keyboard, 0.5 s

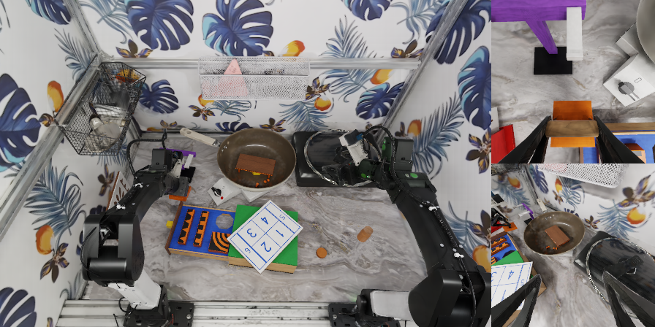R 285 620 503, -55 50 67, 77 0 64, 87. L -237 792 525, 7 86 50, 99 1 -15, 56. Camera 902, 1 78 62, 100 -1 0

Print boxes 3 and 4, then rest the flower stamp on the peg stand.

L> d1 f9 w1 k1 x41
